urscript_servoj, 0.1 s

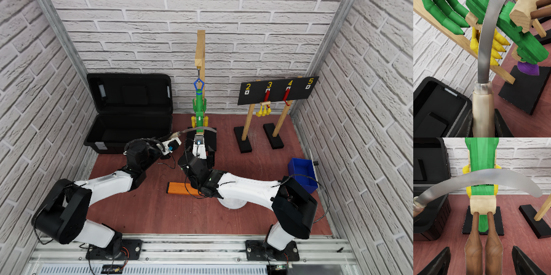R joints 59 92 60 3 54 25, 337 -18 219, 95 2 -31, 2 -100 0, 73. L joints -24 84 37 41 9 50, 397 103 221, 84 -54 -11, -43 -52 -74, 22. Camera -140 -39 904, 62 -1 -79, 0 -100 1
servoj([1.0287, 1.6092, 1.0468, 0.0448, 0.9338, 0.4286]) # right
rq_move(57) # right
servoj([-0.4120, 1.4676, 0.6472, 0.7195, 0.1566, 0.8765]) # left
rq_move(194) # left

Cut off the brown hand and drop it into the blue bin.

servoj([1.0284, 1.6013, 1.0359, 0.0499, 0.9344, 0.4261]) # right
rq_move(164) # right
servoj([-0.4111, 1.4680, 0.6206, 0.7242, 0.1573, 0.8766]) # left
rq_move(255) # left
